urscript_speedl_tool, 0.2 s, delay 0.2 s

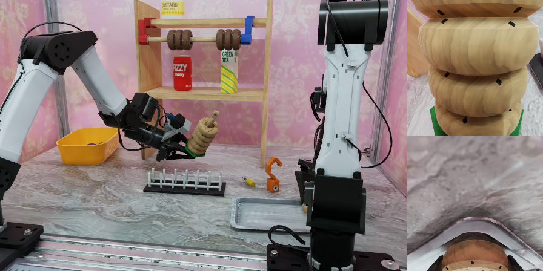R 247 335 696, -21 96 -18, 65 0 -76, 56. L -33 293 937, 92 40 3, -19 51 -84, 20. Camera 358, 0 25 97, 100 0 0

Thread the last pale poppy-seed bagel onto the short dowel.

speedl(in_tool([-0.031, -0.074, -0.132, 0.12, 0.11, -0.19]), a=5) # right
rq_move(139) # right
speedl(in_tool([0.000, 0.000, 0.000, 0.00, 0.00, 0.00]), a=5) # left
rq_move(234) # left
